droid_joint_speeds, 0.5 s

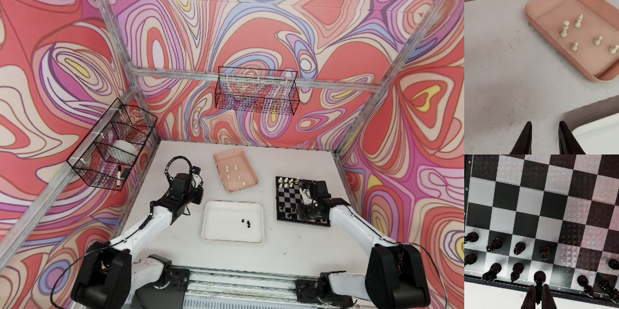R joints 9 80 46 -36 1 1, 287 -262 71, 33 5 -94, 13 -99 0, 7. L joints -14 69 36 -8 0 1, 336 218 134, 73 -19 -66, -25 -97 0, 22. Camera -93 53 882, 65 3 -76, 7 -100 3

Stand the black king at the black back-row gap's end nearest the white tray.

[0.00, 0.00, -0.01, 0.02, 0.00, 0.00, 0.97, 0.00, 0.00, 0.00, 0.00, 0.00, 0.00, 0.75]
